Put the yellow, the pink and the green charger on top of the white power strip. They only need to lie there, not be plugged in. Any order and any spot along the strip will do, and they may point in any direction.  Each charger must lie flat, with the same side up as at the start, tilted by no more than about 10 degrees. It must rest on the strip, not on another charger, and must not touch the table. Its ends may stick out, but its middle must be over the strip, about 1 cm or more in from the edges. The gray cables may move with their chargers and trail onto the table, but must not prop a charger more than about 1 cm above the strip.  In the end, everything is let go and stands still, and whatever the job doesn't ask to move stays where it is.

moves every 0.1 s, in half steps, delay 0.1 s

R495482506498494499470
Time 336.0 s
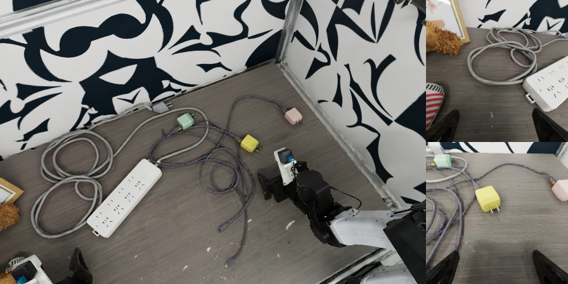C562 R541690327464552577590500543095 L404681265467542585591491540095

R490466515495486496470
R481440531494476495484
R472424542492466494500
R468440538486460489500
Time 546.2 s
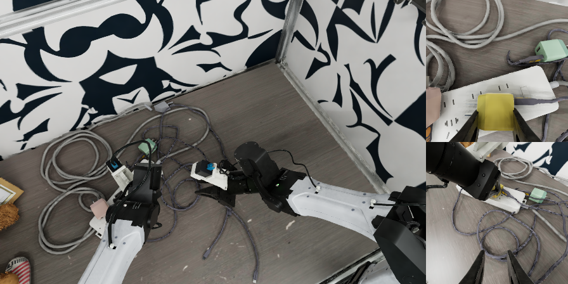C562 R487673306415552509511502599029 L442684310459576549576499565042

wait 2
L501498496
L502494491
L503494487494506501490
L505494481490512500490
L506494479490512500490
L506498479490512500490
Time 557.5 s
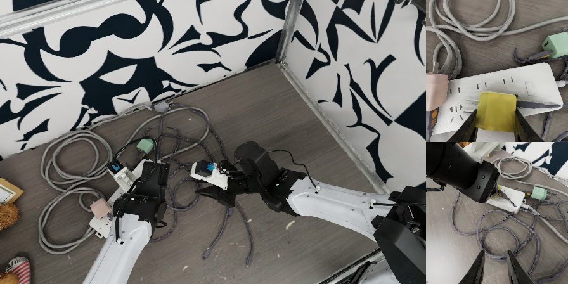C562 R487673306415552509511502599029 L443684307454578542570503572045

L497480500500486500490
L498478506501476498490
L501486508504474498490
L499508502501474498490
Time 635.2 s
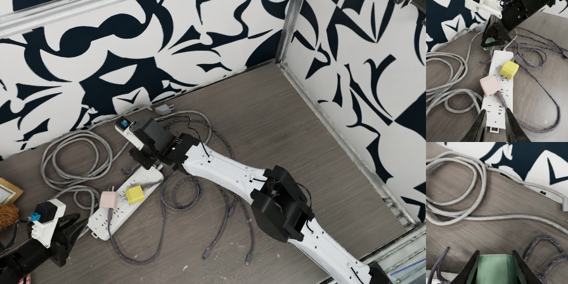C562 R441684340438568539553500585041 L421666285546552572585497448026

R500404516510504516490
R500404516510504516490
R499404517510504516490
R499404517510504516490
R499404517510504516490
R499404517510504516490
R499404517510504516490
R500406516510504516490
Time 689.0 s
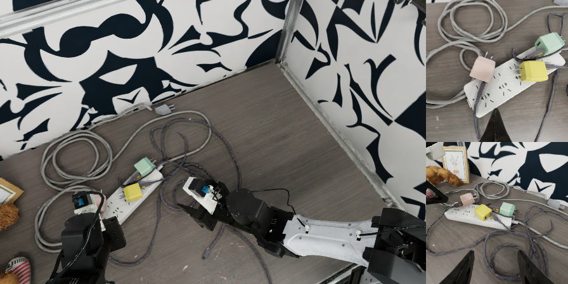C562 R480668299415533541544501590056 L428671287479576561595501531000

L481526511466544491500
L500524497476534491500
L501514498482530494500
L502506501485526493500
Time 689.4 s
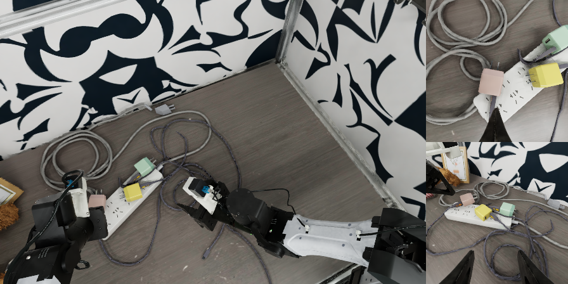C562 R480668299415533541544501590056 L424674290487584553598503519000

L493502509489524494500
L489502507489520494500
L494506501489518494500
L499506502491518493500
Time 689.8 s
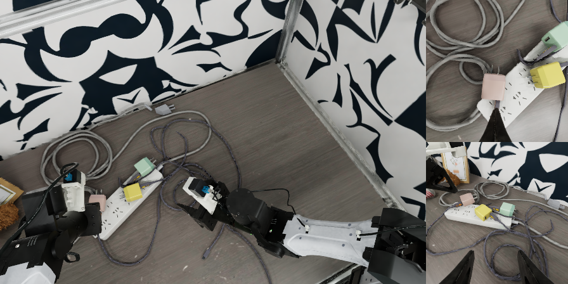C562 R480668299415533541544501590056 L421673293492586551599503512000

L499506502492516494500
L496504502492516494500
L497504500494514495500
L502504497495512493500
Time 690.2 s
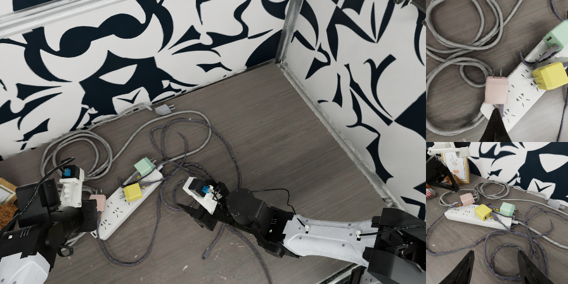C562 R480668299415533541544501590056 L419673294495587548600502506000

L508504493497510495500
L508504493497508495500
L508504496499506494500
L507502498499506494500
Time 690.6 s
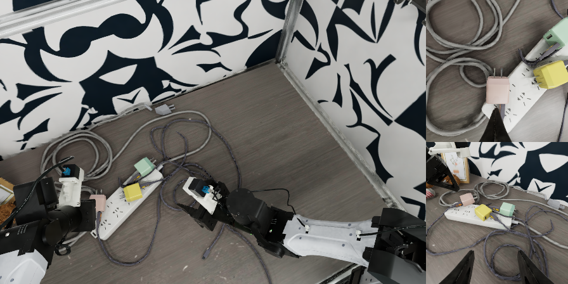C562 R480668299415533541544501590056 L419673294496588547600502505000

L507502498499506494500
L507502498499506494500
L507502498499506494500
L507502498499506494500
L507502498499506494500
L504502498498504496500
hold
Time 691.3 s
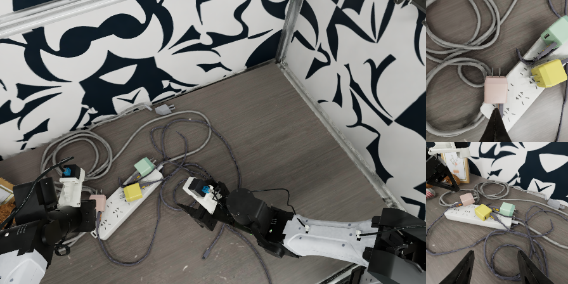C562 R480668299415533541544501590056 L420673294498588547600500503000

hold
hold
hold
hold
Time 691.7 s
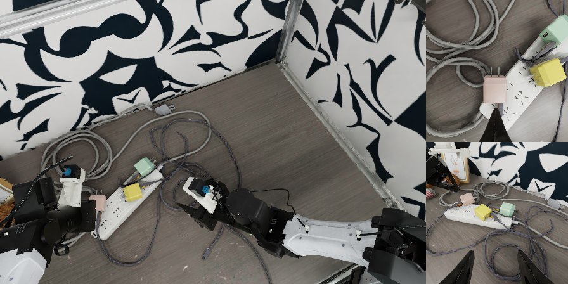C562 R480668299415533541544501590056 L420674294499588547600500503000

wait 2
L500500500500500500540
L500500500500500500540
L500500500500500500540
L500500500500500500525
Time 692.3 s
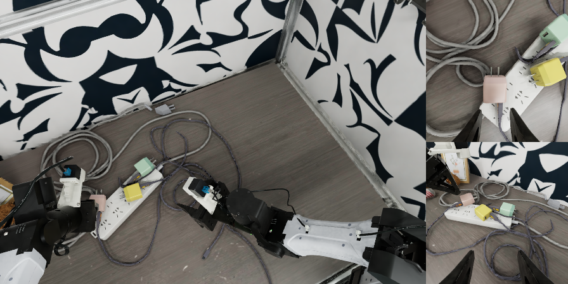C562 R480668299415533541544501590056 L420674294499589546600500503042

L500500500500500500517
L500500500500500500505
hold
hold
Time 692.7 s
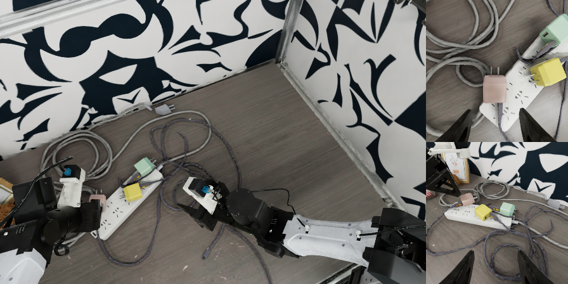C562 R480668299415533541544501590056 L420674294499589546600499503062

hold
L499508507
L496516515
L497522520
L497524523
L497522523
L496520525506502502500
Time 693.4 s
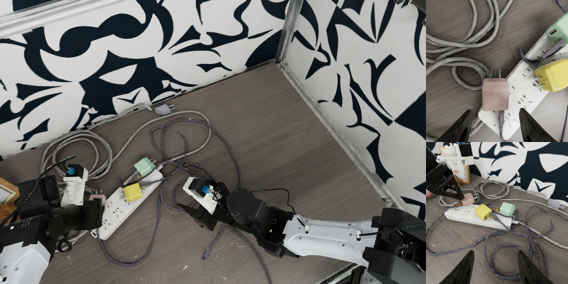C562 R480668299415533541544501590056 L419679295500590544600499503062

L498510522506502502500
L499510517506500502500
L500510516507500501500
L500512516506500502500
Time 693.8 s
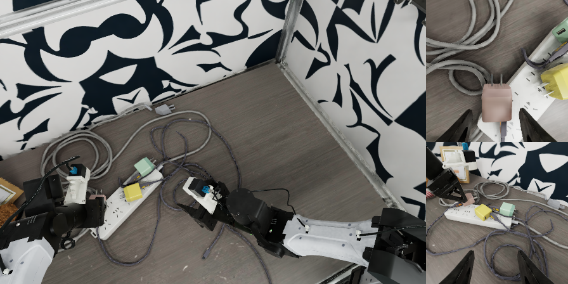C562 R480668299415533541544501590056 L419681297500589545600499502062

L501520511
L503526505
L505528504
L504526501
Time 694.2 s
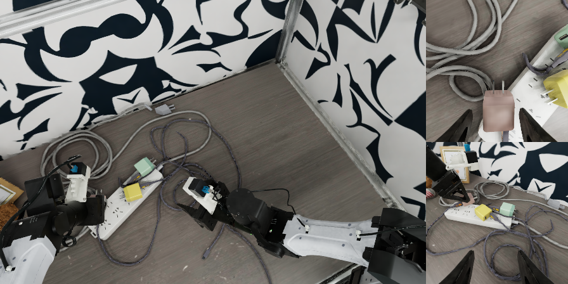C562 R480668299415533541544501590056 L418682299499588547600500502062

L506522499
L507518498
L507516495
L507516495
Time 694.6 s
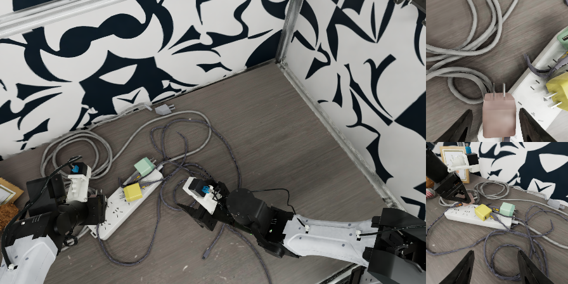C562 R480668299415533541544501590056 L418683300499588547600500502062

L507516495
L507514495
L507514495
L507514495
L507514495
L507514495
L504512495
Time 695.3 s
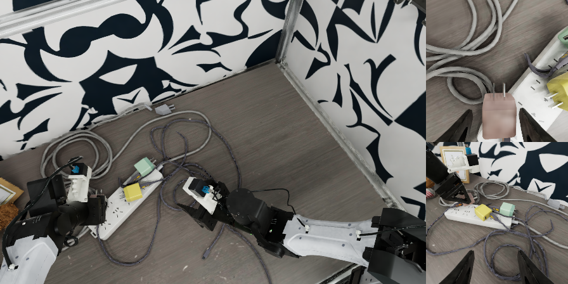C562 R480668299415533541544501590056 L418684299499588547600500502062

L501506498
hold
hold
hold
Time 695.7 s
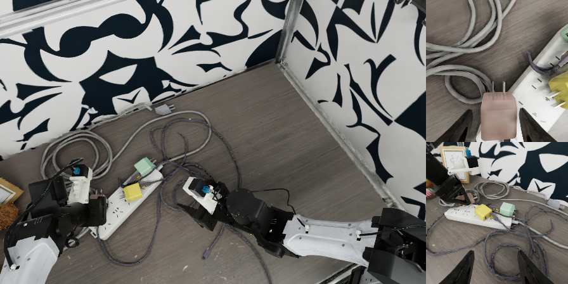C562 R480668299415533541544501590056 L418685299499588547600500502062

hold
L501502498500500500460
L504502498498500499460
L504502498500500500460
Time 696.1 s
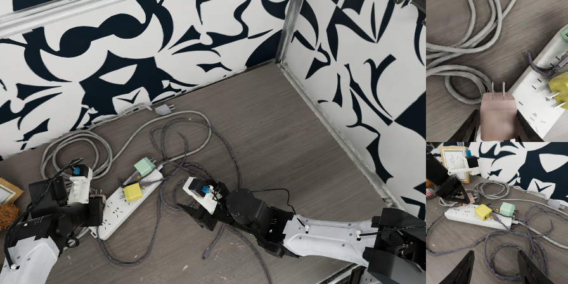C562 R480668299415533541544501590056 L418685299499588547600500502042

L503502500500500500462
L503502500500500500462
L504500498498500499462
L504492498
L506482499
L506474499
L506464499
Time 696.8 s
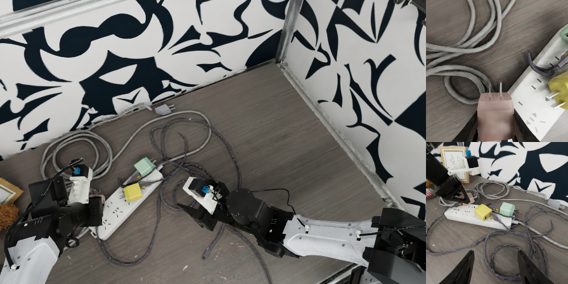C562 R480668299415533541544501590056 L419685299500588547600499502039

L509458505500502500490
L513452510503506500490
L520458513504512501490
L524466514504518501490
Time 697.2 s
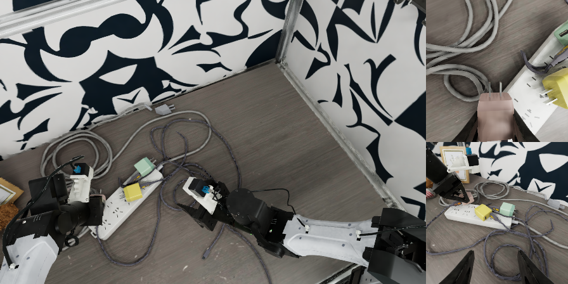C562 R480668299415533541544501590056 L420683299500589545600499501039

L521472512504516501490
L521478512504516501490
L519486512503514500490
L519488512504514498490
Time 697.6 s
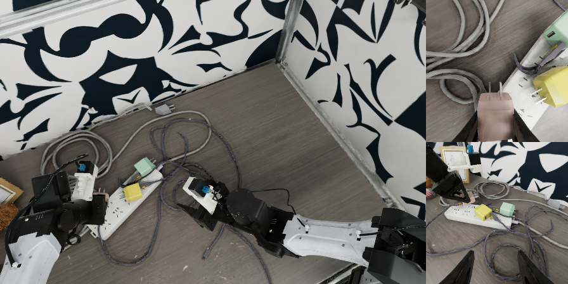C562 R480668299415533541544501590056 L422682299502589545600500496039

L514494511504510498490
L511498511504508498490
L511502511504506498490
L510500510504506498490
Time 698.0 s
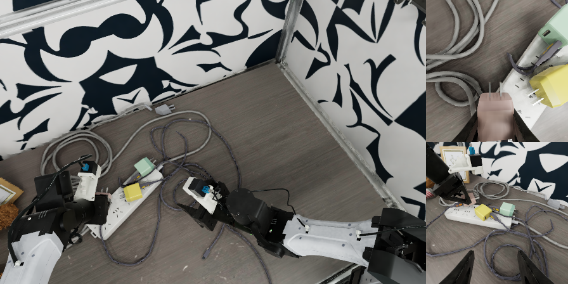C562 R480668299415533541544501590056 L423683300503589545600499494039

L511498509503506500490
L508494506503506500490
L508494506503506500490
L506494505503506500490
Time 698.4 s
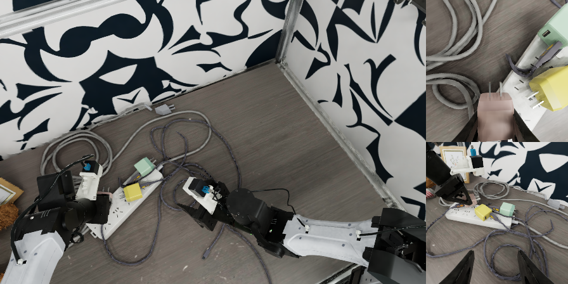C562 R480668299415533541544501590056 L424684300504589545600500493039

L506494505503506500490
L506494505503504500490
L506494505
L506494505
L506494505
L506494505
L505494504
L505494504
L505494504
L505494504
L505494504
L505494504
L505494504
L503496502
L502496501
